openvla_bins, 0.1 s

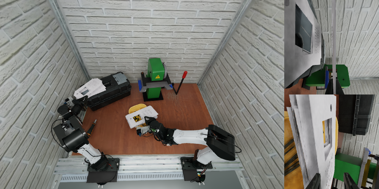R 29 182 838, -47 -34 81, -18 -86 -47, 33. L -407 19 837, 33 -74 59, 2 -62 -79, 2. Camera 900, 3 -62 -79

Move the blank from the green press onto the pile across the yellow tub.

127 127 127 119 131 126 94 143 133 120 127 132 131 0
